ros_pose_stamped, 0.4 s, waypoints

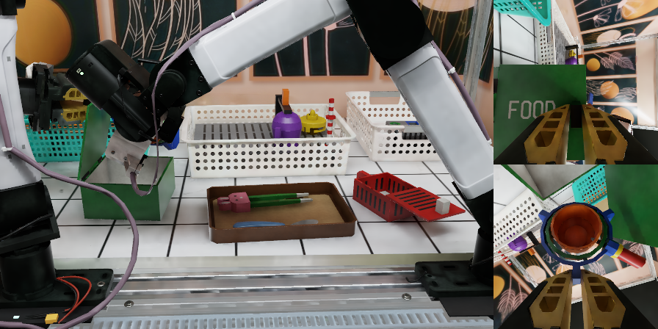R 232 161 192, 99 1 -15, 6 89 46, 9. L 265 273 186, 43 -88 -19, -5 -24 97, 12. Camera -572 51 403, 93 -4 -37, -4 -100 0
right_pose: {position: {x: 0.2324, y: 0.1609, z: 0.1918}, orientation: {x: 0.180, y: 0.736, z: 0.159, w: 0.633}}
right_gripper: {position: 0.0090}
left_pose: {position: {x: 0.2648, y: 0.2727, z: 0.1856}, orientation: {x: 0.764, y: 0.117, z: 0.185, w: 0.607}}
left_gripper: {position: 0.0121}

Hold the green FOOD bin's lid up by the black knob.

right_pose: {position: {x: 0.2312, y: 0.1532, z: 0.2302}, orientation: {x: 0.222, y: 0.697, z: 0.174, w: 0.660}}
right_gripper: {position: 0.0000}
left_pose: {position: {x: 0.2628, y: 0.2716, z: 0.1847}, orientation: {x: 0.768, y: 0.121, z: 0.174, w: 0.605}}
left_gripper: {position: 0.0064}
